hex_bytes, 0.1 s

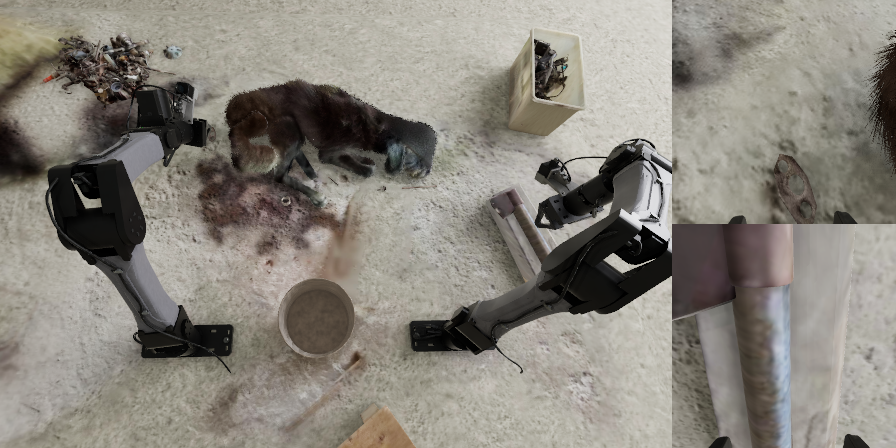R 545 703 278, 1 100 0, 95 -1 31, 56. L -345 755 556, 13 71 69, 98 0 -19, 44. Camera 818, 4 94 34, 100 -4 0

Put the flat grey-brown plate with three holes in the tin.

8008008008008008006587E580B8478178037EE85A
